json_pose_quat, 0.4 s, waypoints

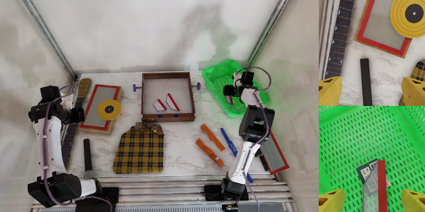R 555 -437 71, 60 -2 -80, -6 -100 -2, 61. L 295 389 251, 40 8 -91, 18 -98 -1, 60. Camera -104 1 986, 52 0 -85, -2 -100 -1
{"right": {"position": [0.555, -0.437, 0.071], "rotation": [0.001, 0.948, -0.031, 0.316], "gripper": 0.061}, "left": {"position": [0.295, 0.389, 0.251], "rotation": [0.022, -0.974, -0.087, -0.209], "gripper": 0.060}}

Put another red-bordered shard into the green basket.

{"right": {"position": [0.550, -0.423, 0.148], "rotation": [0.014, 0.953, -0.031, 0.302]}}
